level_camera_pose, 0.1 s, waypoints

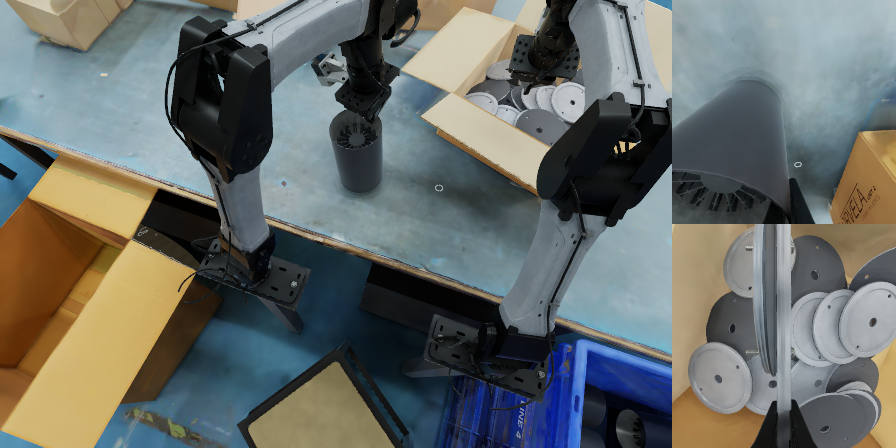R 364 533 520, 20 94 26, 94 -11 -32, 9. L 60 550 456, 15 99 1, 63 -10 77, 5. Camera 703, -1 92 39, 100 1 0
R591633380520594526594489468009 L515638364515599501563490577005

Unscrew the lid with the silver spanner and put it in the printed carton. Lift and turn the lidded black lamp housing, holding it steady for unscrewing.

R588635377538592513590467473000 L509639362501600501564499577000
